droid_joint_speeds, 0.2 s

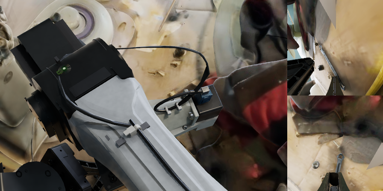R joints 57 135 113 -73 16 105, 275 36 39, 19 -21 -96, -73 -68 0, 15. L joints -53 94 18 36 -18 73, 241 71 13, 68 -41 -61, -55 26 -79, 0. Camera 62 -56 808, 34 14 -93, 39 -92 0

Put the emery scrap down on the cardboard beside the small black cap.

[-0.02, -0.01, 0.00, 0.05, 0.00, -0.15, 0.87, 0.00, 0.00, 0.00, 0.00, 0.00, 0.00, 1.00]
